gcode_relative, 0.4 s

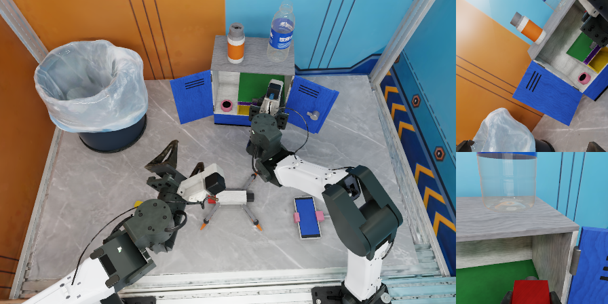R 514 -140 223, 93 -36 2, -36 -93 2, 26. L 287 90 306, 96 -26 -7, -20 -53 -82, 84. Camera 2 18 860, 47 -3 -88, -5 -100 0

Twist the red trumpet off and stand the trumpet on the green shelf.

T1 G91 G1 X-0.5 Y0.2 Z0.4 A-0.3 B-0.2 C0.0 S15.6
T2 G91 G1 X0.0 Y0.0 Z0.0 A0.0 B0.0 C0.0 S84.6
